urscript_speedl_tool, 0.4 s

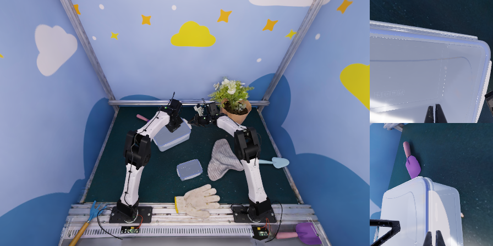R 43 780 648, -82 51 24, 57 76 31, 0. L -42 774 601, 16 92 35, 76 -34 55, 0. Camera 876, 1 77 64, 100 -1 0

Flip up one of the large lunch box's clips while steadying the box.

speedl(in_tool([0.003, 0.001, -0.015, -0.01, 0.01, 0.01]), a=5) # right
rq_move(195) # right
speedl(in_tool([0.000, 0.000, 0.000, 0.00, 0.00, 0.00]), a=5) # left
rq_move(255) # left
